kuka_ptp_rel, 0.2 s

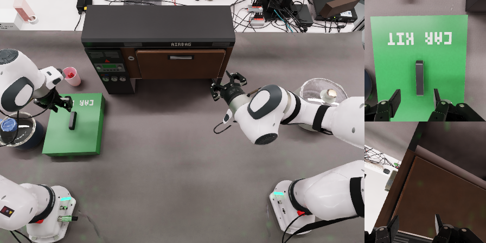R joints 25 -15 16 -149 -126 151 -56, 451 -192 307, 90 24 -38, -37 87 -32, 60. L joints -27 -22 22 -158 13 136 -17, 370 482 182, -1 0 -100, 1 -100 0, 54. Camera -57 0 1049, 39 -4 -92, -3 -100 3

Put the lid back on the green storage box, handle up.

END
